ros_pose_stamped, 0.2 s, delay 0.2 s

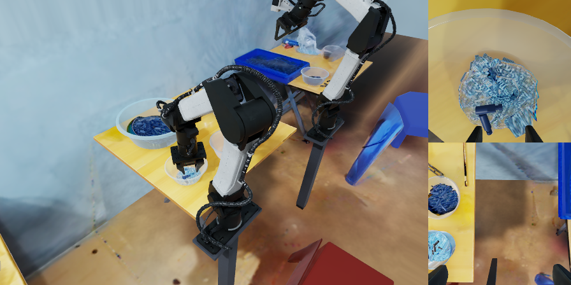R 274 -350 328, 50 1 -87, 2 -100 0, 94. L 211 254 49, 8 -9 -99, -57 -82 3, 38. Camera -280 681 676, 52 -58 -62, -74 -67 0
right_pose: {position: {x: 0.2737, y: -0.3501, z: 0.3281}, orientation: {x: -0.966, y: -0.009, z: -0.258, w: 0.000}}
right_gripper: {position: 0.0940}
left_pose: {position: {x: 0.2114, y: 0.2536, z: 0.0488}, orientation: {x: 0.953, y: -0.296, z: 0.052, w: 0.034}}
left_gripper: {position: 0.0376}

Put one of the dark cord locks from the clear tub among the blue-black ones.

right_pose: {position: {x: 0.2736, y: -0.3501, z: 0.3281}, orientation: {x: -0.966, y: -0.009, z: -0.258, w: 0.000}}
left_pose: {position: {x: 0.2284, y: 0.2612, z: 0.0389}, orientation: {x: 0.952, y: -0.294, z: 0.084, w: 0.016}}
left_gripper: {position: 0.0384}
